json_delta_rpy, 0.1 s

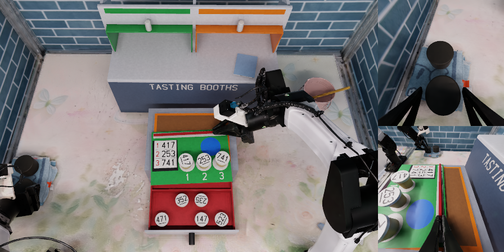R 354 -73 147, -4 85 -52, 100 6 1, 7. L 210 469 54, 69 11 -71, 17 -99 1, 73. Camera 2 -4 867, 45 1 -89, 1 -100 -1

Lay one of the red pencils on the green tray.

{"right": {"position": {"x": -0.5, "y": -1.0, "z": -1.5}, "rotation": {"roll": -0.7, "pitch": 0.6, "yaw": -0.1}, "grip": 0.21}, "left": {"grip": 0.73}}
